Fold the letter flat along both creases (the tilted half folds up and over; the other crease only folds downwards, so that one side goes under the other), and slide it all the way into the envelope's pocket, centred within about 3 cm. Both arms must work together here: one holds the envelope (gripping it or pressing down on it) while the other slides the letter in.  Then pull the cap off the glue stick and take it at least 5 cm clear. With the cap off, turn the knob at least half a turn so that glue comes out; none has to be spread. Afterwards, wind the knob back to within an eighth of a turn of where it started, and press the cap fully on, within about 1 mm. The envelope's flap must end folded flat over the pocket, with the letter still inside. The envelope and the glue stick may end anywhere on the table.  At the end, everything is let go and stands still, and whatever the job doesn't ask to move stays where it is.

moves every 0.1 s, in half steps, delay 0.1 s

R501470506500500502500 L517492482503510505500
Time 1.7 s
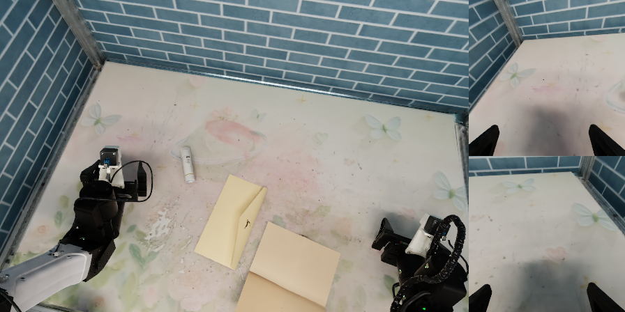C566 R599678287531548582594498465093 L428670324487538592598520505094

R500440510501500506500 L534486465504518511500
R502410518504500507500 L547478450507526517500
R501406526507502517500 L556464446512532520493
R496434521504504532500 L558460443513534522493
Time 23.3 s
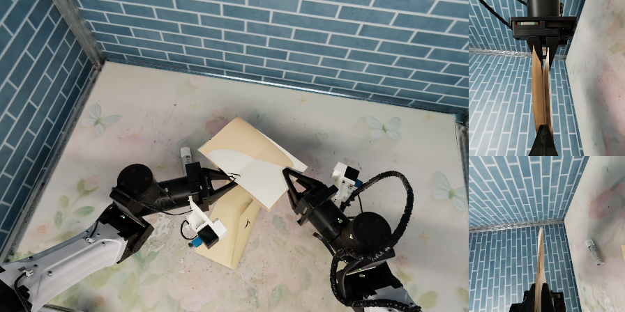C566 R524640307442508581498599489005 L501640303597505526498600491000

R506506501 L497498505
R506506501 L496498503
R506508501 L495498505
R506508501 L495498505
R506506501 L497498505
R506506501 L497498505
R506508501 L495498505
R506506501 L495498505
R506506501 L495498505
R506506501 L495498505
R506506501 L497498505
R507508503 L497498505
R504506501 L495498505
R502506502 L495498505
R502506502 L497498505
R504506501 L497498505
R504506501 L497498505
R504506501 L497498505
R504506501 L495498505
R502506502500502498514 L497498505498498498514
R502506502 L497498505498498498508
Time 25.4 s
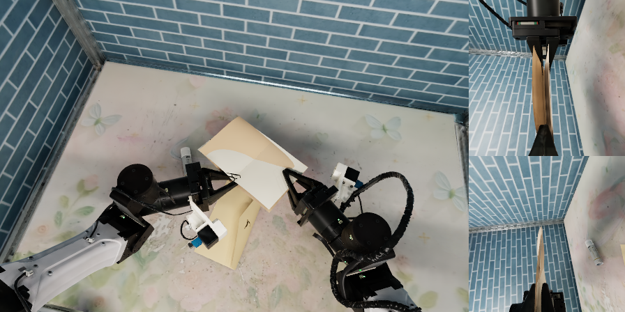C566 R524641307442508581498599489006 L501640303597505525498600491002

R502506502 L497498505
R498496502502498502491
R496490501503496504491
R494490501503496504495 L500504498
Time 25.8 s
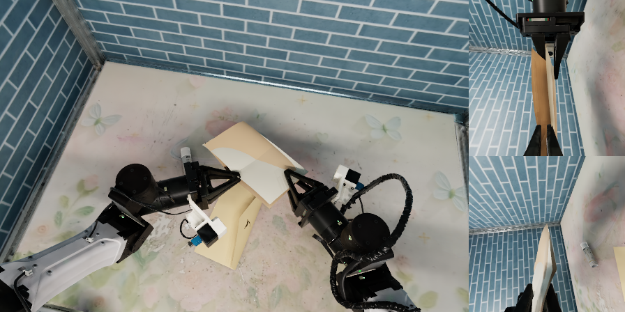C566 R525642307444511582501599488011 L501639304596504527499600491007

R494490501503496504500
R494490501503496504500
R494490501503496504500 L500504498
R494490501503496504500 L485504497
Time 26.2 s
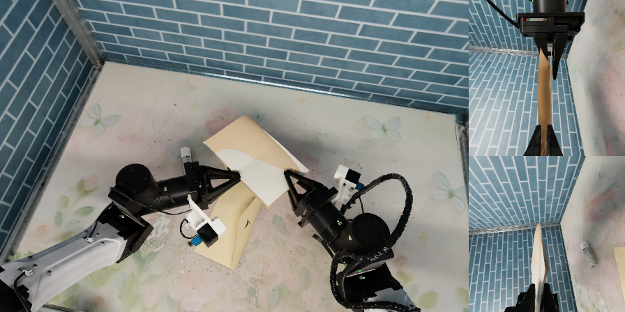C566 R525642307444511582501599488008 L501639304596504527499600491007

R494490501503496504500 L473504495
R494490501 L458502494
R496490501 L459496490
R496490503 L473496485
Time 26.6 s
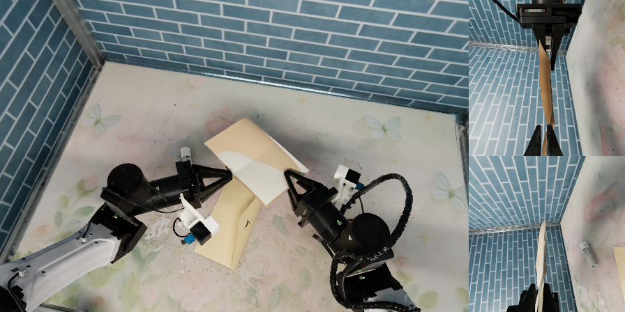C566 R525642307444511582501599488007 L495639305595504530499599490007

R496490501 L478500484500506502500
R496490501 L482504483500506502500
R496490503 L482504483500506502500
R495490503 L483506485498506502500
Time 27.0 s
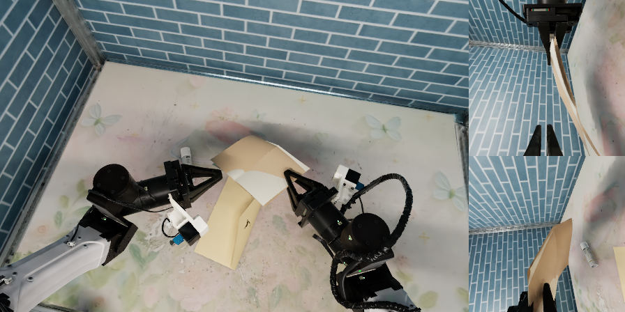C566 R525642307444511582501599488007 L491638304595503530500600491007

R496490501 L491508485498506502500
R496490501503498504492 L489508488498506502500
R496490503503498504492 L489510486498506502500
R496490503 L487508486498506502500
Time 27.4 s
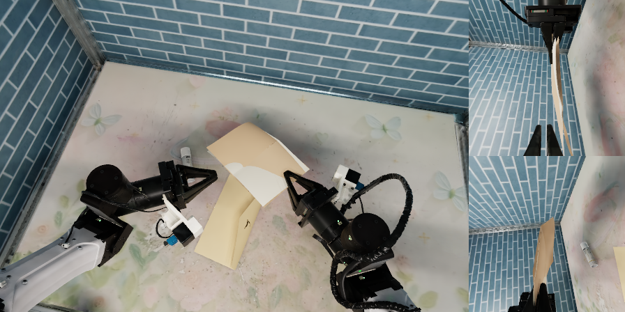C566 R525642307444511582501599488001 L489638304596503529500600491007

R496490503 L491506487
R496490503 L498506488500506502500
R496490503 L502508487
R496492503 L502510489
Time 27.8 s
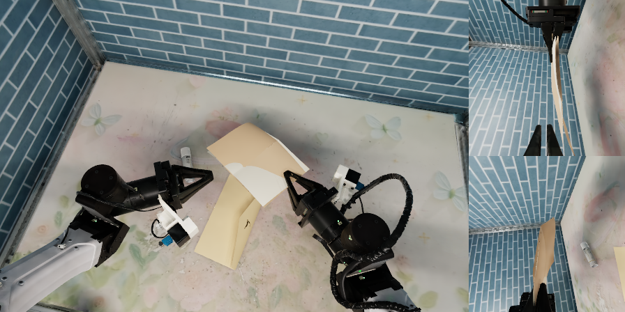C566 R525642307444510582501599488001 L487638304596503529500600491007

R496494503 L502510489
R496496503 L502508489
R498498502 L502508491
L502508491
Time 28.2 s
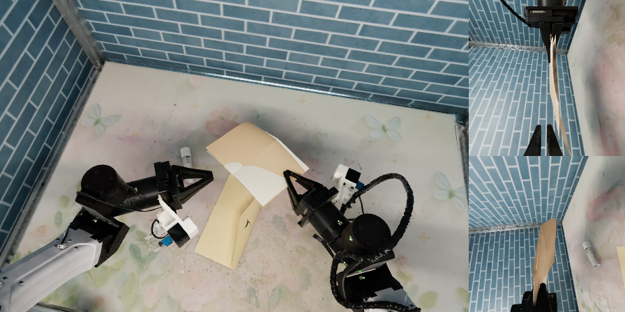C566 R524642306443509582500599489001 L487638304596503529500600491007

L502508491
L502508491
L502508491
L502508491
L501508494
R498496502 L501506496
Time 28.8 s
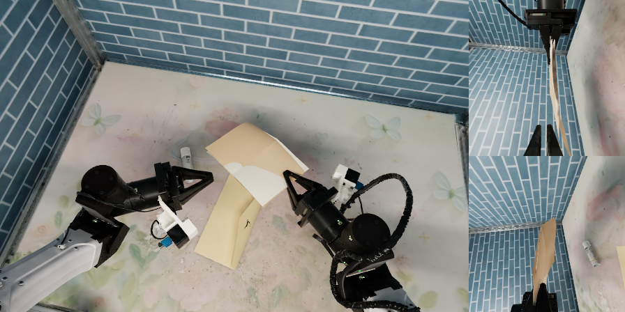C566 R524642307443509582500599488001 L488639303596503527499600491007

R498496502 L502504498
R498496502 L502504498
L502504498
L502504498
L502504498
L502504498
L502504498
L500504498
hold
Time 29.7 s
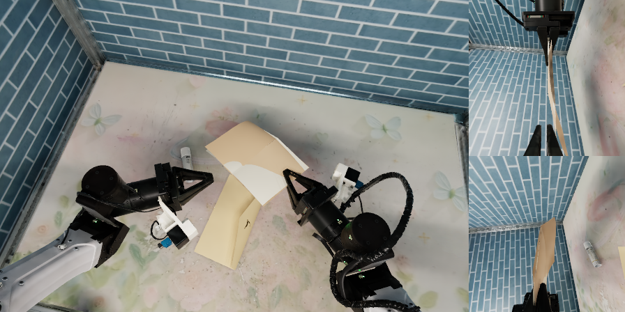C566 R524641307443509582499599489001 L488639303596503527499600491007

hold
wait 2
L493524516
L486548531
L486550531
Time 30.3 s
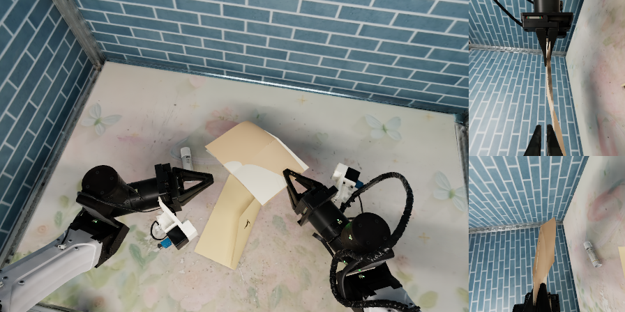C566 R524641307443509582499599489001 L487641304596504527499600490007

L488556541500500500494
L493546544506500499494
L496534540507500496500
L514516550509500496500
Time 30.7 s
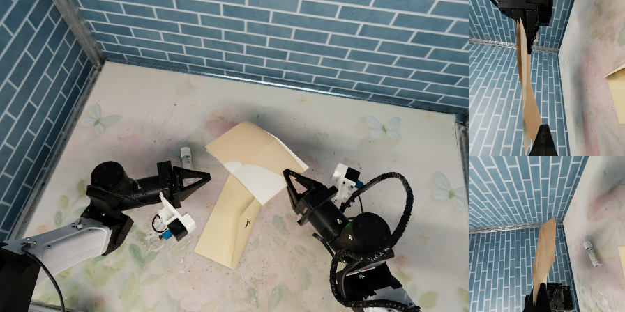C566 R524641307443509582499599489001 L485652308596507527497599486000

L534494556513502495500
L546478568511502496500
L550474567505500497500
L533454551
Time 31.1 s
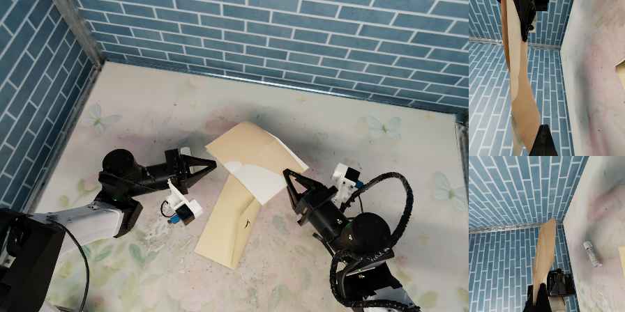C566 R524641307443509582499599489001 L489651317596504526499600491000

L514440540
L503456526494496501500
L503436516
L506422509
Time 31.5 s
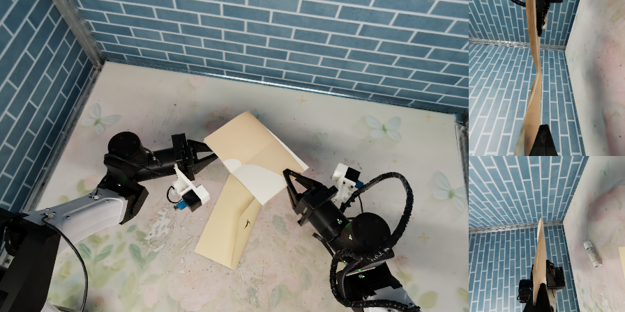C566 R524641307443509582499599489001 L492644321597504525499600491000

L506434509
L518428498
L528432488
L528448488
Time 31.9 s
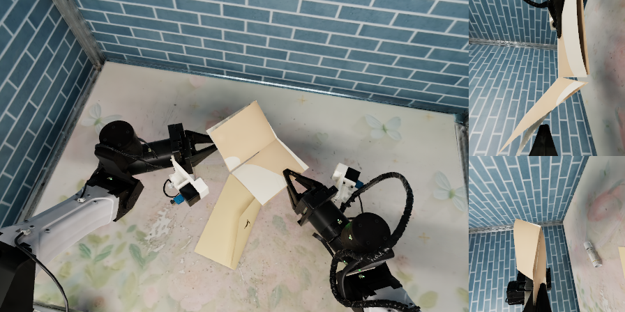C566 R524641307443509582499599489001 L493635321597503525499600491000

L536446476
L543452469498494500500
L536464476498494500500
L540474467500494500500
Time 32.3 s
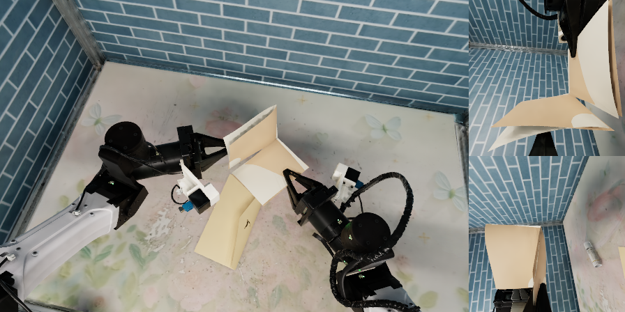C566 R524641307443509582499599489001 L501627313597504523498600491000

L544488465500492498500
L534496475498490498500
L538514466498492498500
L534524469500490498500
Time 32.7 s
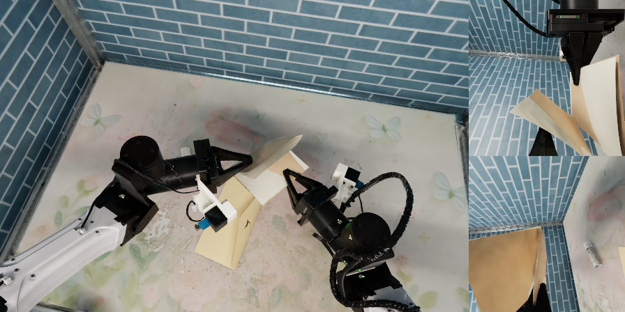C566 R524641307443509582499599489001 L508628306597506523496599490000

L524518479501490496500
L521514484503492495500
L517512493505492493500
L510506500505492493500
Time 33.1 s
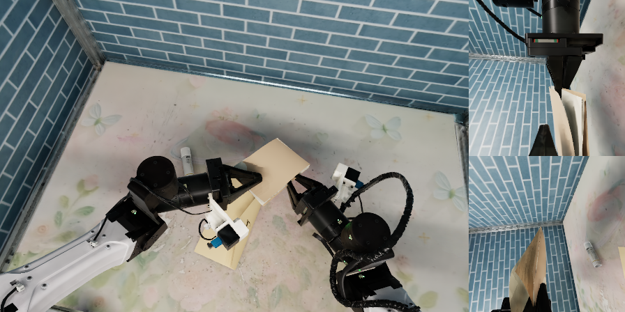C566 R524641307443509582499599489001 L511634301597508524495599489000

L509502502503494493500
L488478523496492499500
L469462537487490505500
L467478529472488512500
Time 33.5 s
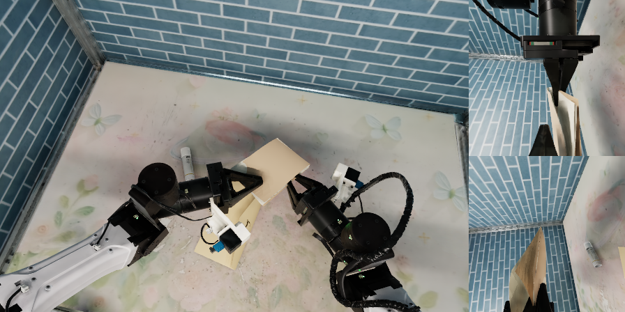C566 R524641307443509582499599489001 L511635301596508525494599489000

L469490518465488517500
R524516489495494497500 L482516500459490520500
R551530480492488491500 L485540499456490523500
R564540473489482488500 L486542501459488520500
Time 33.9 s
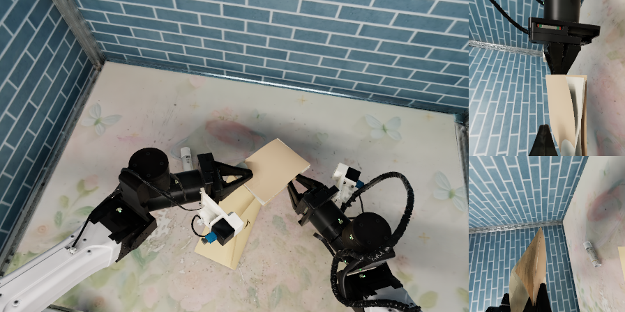C566 R526642307443509582500599488001 L506634302594520528487596475000

R565548456489476484500 L488536500463488520500
R552550445489470484500 L488526500465488517500
R545546440489468484500 L488518502469488517500
R547548440487466484500 L488518502469488517500
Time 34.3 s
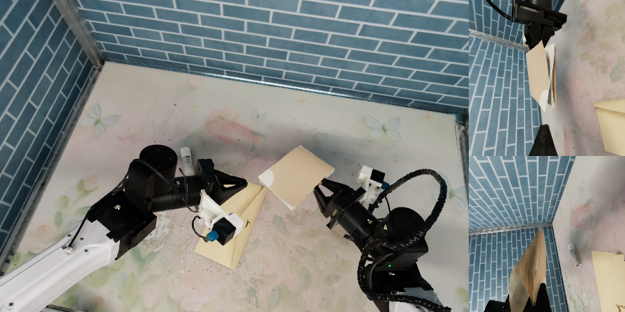C566 R540648306440517578506598483001 L504642301590536526477587456000

R547550438487464484500 L488522500467486517500
R543548440487464486500 L488522500469488517500
R544542444489464486500 L488528500467488519500
R544538446489464488500 L488532500465488519500
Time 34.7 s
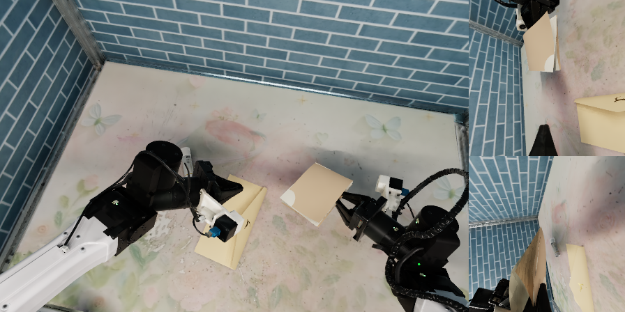C566 R551655300435528570516596477001 L502646300585548523472577443000

R544544446487464488500 L490536502466488521500
R545556442484464489500 L490544500464486522500
R542560436480464492500 L487546498462486524500
R538556433480466494500 L487544498464488522500
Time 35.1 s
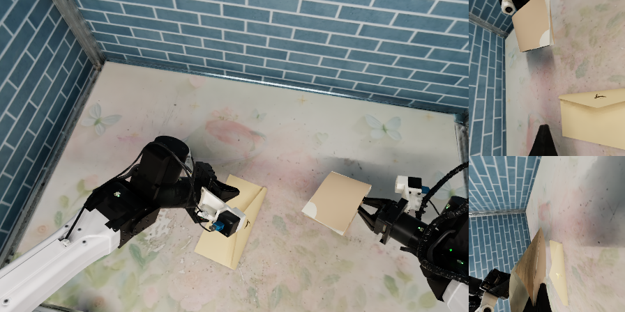C566 R565661298431539561530592476001 L499651299578560518468563429000

R512540436484472501500 L485548499460488524500
R487522444489478506500 L485554495455486528500
R472508455492484512500 L480560492451484530500
R473498469495488513500 L478562490449484533500
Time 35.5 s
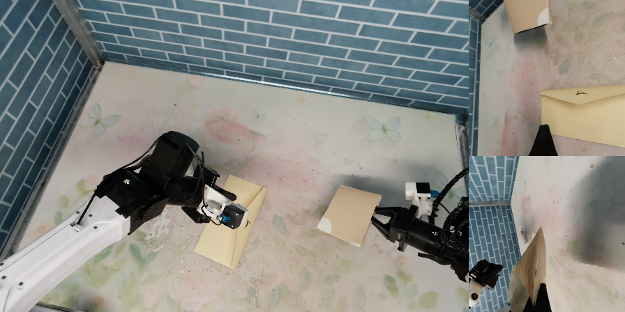C566 R570666293429545554537589474001 L498656298571570510465547419000

R477496476495490513500 L475560489451484530500
R477494478495492513500 L475554489455486529500
R480494482495494513500 L476548491460486526500
R480494482495494515500 L482532493471490518500
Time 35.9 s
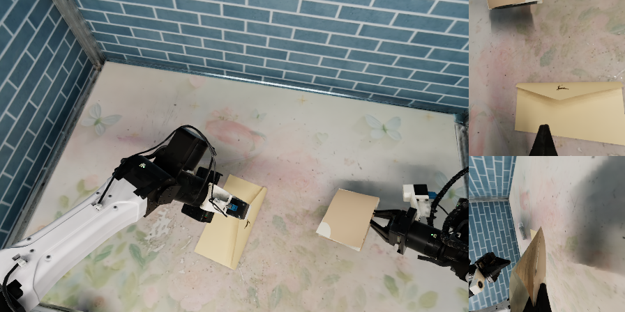C566 R570666292428546552538589474001 L496664296561579497464525410000

R480494482495494515500 L485528495475490515500
R480494482495494515500 L485524497478492515500
R480494484495494513500 L487526498478492515500
R480494484495494513500 L487528498478492515500
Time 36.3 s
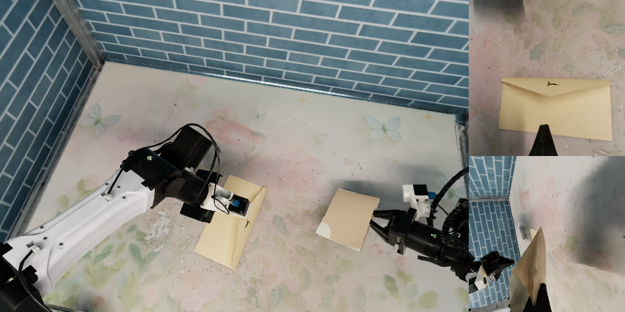C566 R570666292428546552538589474001 L494667295555583490466512407000

R480494484496494513500 L487528498476492515500
R480496484496496513500 L487526498478492515500
R480496484495496513500 L490520500484494511500
R480496484495496513500 L491514498487494509500
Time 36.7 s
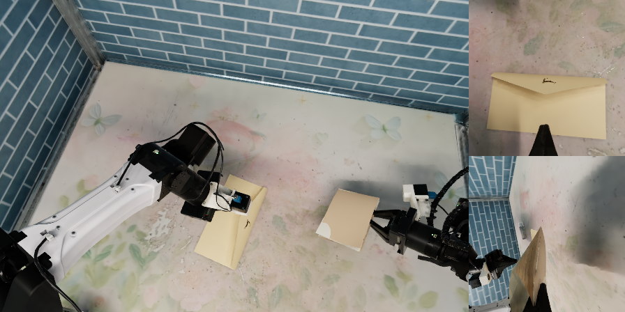C566 R570666292428545552538589475001 L493670294552584485467504406000

R480496482495496515500 L494510499491496506500
R480496482495496515500 L495510503493496505500
R480496482495496515500 L495510503493496505500
R480496482495496515500 L495510505493496505500
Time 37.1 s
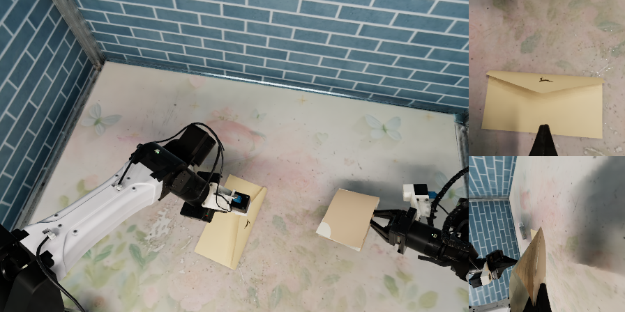C566 R570666292428545552538589475001 L493670294551584484467502405000

R480496482495496515500 L495510505493496505500
R482498483495496513500 L497508505493496505500
R485502485494496509500 L497510505493496505500
R489502488493498507500 L495510505493496505500
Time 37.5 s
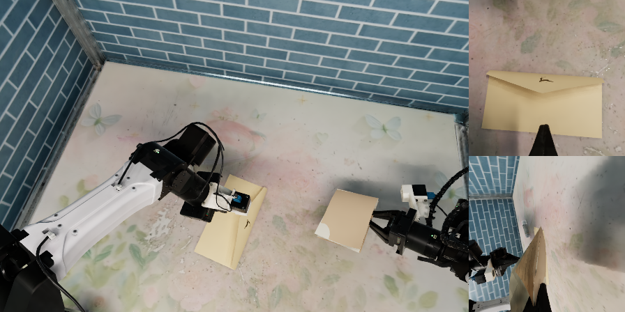C566 R568665291425542551534591476001 L493670294551584484468502405000

R492504489495498505500 L495512503493496505500
R492504491495498503500 L495512503493496505500
R494504491 L496512503495496505500
R495504493 L495512505495496505500
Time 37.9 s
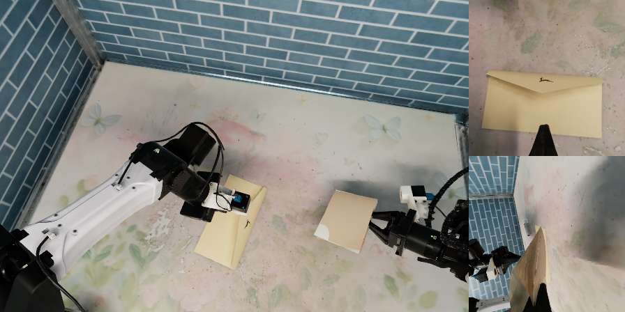C566 R568665290425542550533591475001 L493670294551584484468502405000

R495504493 L495512503495496505500
R495504495 L495512503495496505500
R495504495 L495512505495496505500
R495504495 L495512505495498505500
R495504495 L496512503495498505500
R495504495 L496512503495498505500
R495504495 L495512503495498505500
R495504497 L495512505495498505500
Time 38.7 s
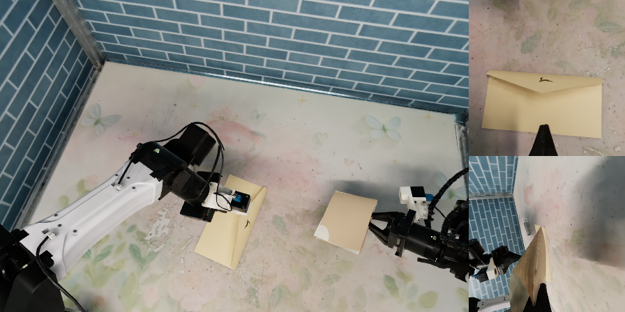C566 R568665290424542550533591474001 L493670294551584484468502405000

R497504496 L495512505495498505500
R498502498 L496512503495496505500
R500502498 L496512503495496505500
L495512503495498505500
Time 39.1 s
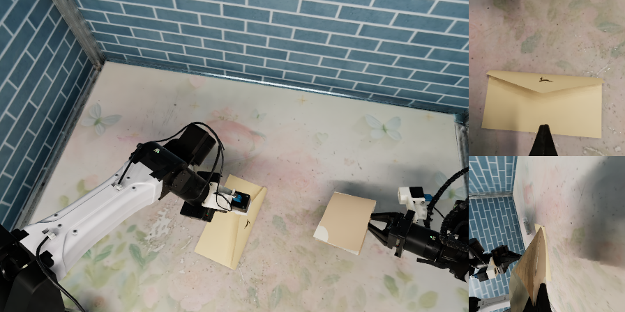C566 R567665290424542550533591473001 L493670294551584484468502405000

L496512503495498505500
L496512503495498505500
L496512503495498505500
R500502500500500500508 L501540506491498498508
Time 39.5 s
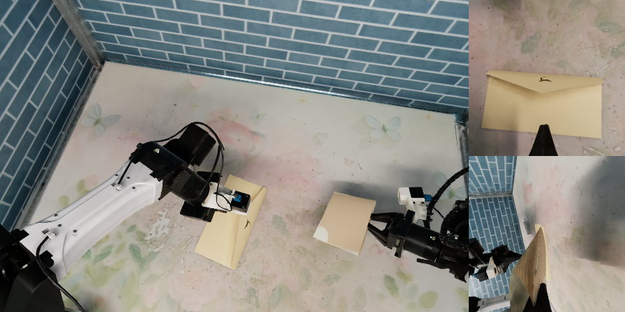C566 R567665290424542549533591473001 L493670294551584484468502405000

L505568507489498488500
L513586505488500482500
L520590498487500476500
L536556497492502479500
